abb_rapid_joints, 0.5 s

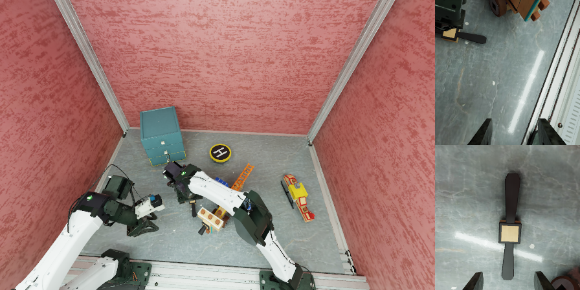R joints 56 130 117 -68 6 38, 283 85 92, 18 7 -98, 31 -95 -1, 49. L joints -8 54 50 -75 35 52, 137 189 170, 5 -59 -81, -90 -38 23, 44. Camera -78 -48 896, 63 3 -77, 6 -100 1
T_ROB_R: MoveAbsJ [56.1,129.7,117.4,-67.8,6.3,37.6], vmax, fine, tool0;
T_ROB_R: g_MoveTo 48.9;
T_ROB_L: MoveAbsJ [-8.0,54.0,49.7,-75.4,35.2,51.7], vmax, fine, tool0;
T_ROB_L: g_MoveTo 44.1;

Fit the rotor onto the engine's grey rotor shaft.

T_ROB_R: MoveAbsJ [55.3,133.0,119.2,-68.0,5.8,39.8], vmax, fine, tool0;
T_ROB_R: g_MoveTo 49.2;
T_ROB_L: MoveAbsJ [-7.8,53.7,49.5,-75.4,36.2,51.8], vmax, fine, tool0;
T_ROB_L: g_MoveTo 44.4;
